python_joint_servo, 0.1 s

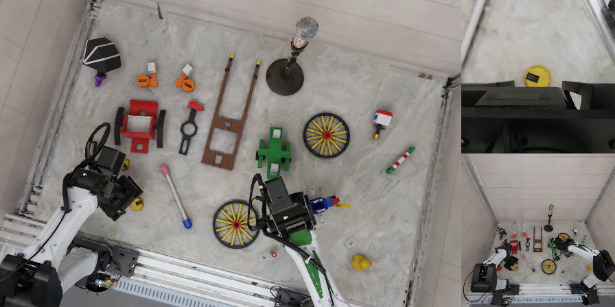R joints 34 93 65 -63 28 -86, 272 -217 103, 25 -41 -88, -86 -51 -1, 32. L joints -2 79 41 -59 14 -63, 171 261 49, -13 -24 -96, -87 48 0, 60. Camera 236 -15 1139, 13 3 -99, 24 -97 0
right.servo_j([0.594, 1.628, 1.128, -1.097, 0.494, -1.499])
right.gripper.move(0.032)
left.servo_j([-0.027, 1.385, 0.719, -1.027, 0.238, -1.093])
left.gripper.move(0.060)

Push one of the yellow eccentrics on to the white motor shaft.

right.servo_j([0.590, 1.641, 1.110, -1.089, 0.516, -1.484])
right.gripper.move(0.019)
left.servo_j([-0.021, 1.365, 0.736, -1.052, 0.235, -1.084])
